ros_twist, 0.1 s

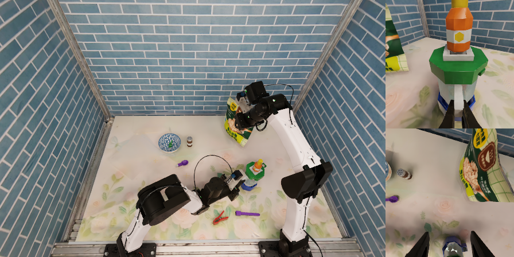R 442 -156 268, 43 15 -89, 32 -95 -1, 49. L 260 -162 94, 47 -86 -19, -88 -48 0, 10. Camera -112 71 916, 63 -2 -77, -2 -100 1

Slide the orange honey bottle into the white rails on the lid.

right_twist: {linear: {x: 0.000, y: 0.000, z: 0.000}, angular: {x: 0.00, y: 0.00, z: 0.00}}
right_gripper: {position: 0.050}
left_twist: {linear: {x: -0.005, y: 0.002, z: 0.003}, angular: {x: 0.00, y: 0.00, z: 0.00}}
left_gripper: {position: 0.000}
